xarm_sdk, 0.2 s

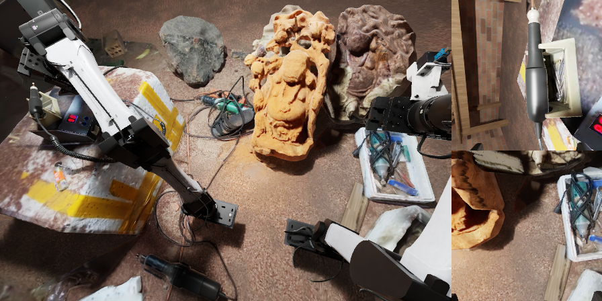R 273 -238 462, 48 1 -88, 1 -100 0, 95. L 160 608 571, -35 84 -42, 27 -34 -90, 66. Camera -40 10 860, 37 24 -90, 27 -95 -14
right.set_servo_cartesian([272.7, -237.6, 462.5, -179.9, -28.6, 0.8])
right.set_gripper_position(849)
left.set_servo_cartesian([160.0, 608.1, 571.0, -115.2, -5.8, 25.5])
left.set_gripper_position(591)

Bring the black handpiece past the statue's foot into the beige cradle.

right.set_servo_cartesian([272.7, -237.5, 462.6, -179.9, -28.6, 0.8])
right.set_gripper_position(850)
left.set_servo_cartesian([164.0, 605.7, 576.7, -114.0, -6.0, 25.3])
left.set_gripper_position(594)
